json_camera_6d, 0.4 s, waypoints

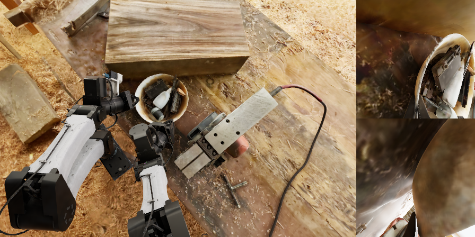R -27 14 728, 39 -57 72, -24 -82 -52, 7. L -163 -72 750, 53 -23 81, 79 -19 -58, 5. Camera 748, 2 -30 -95
{"right": {"position": [-0.027, 0.014, 0.728], "rotation": [-0.886, -0.029, 0.463, -0.244, -0.819, -0.519], "gripper": 0.007}, "left": {"position": [-0.163, -0.072, 0.750], "rotation": [-0.286, -0.954, -0.085, 0.795, -0.187, -0.577], "gripper": 0.005}}

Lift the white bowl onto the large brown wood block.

{"right": {"position": [-0.030, 0.008, 0.727], "rotation": [-0.896, -0.024, 0.444, -0.239, -0.817, -0.525], "gripper": 0.000}, "left": {"position": [-0.163, -0.075, 0.750], "rotation": [-0.292, -0.952, -0.089, 0.791, -0.188, -0.582], "gripper": 0.000}}
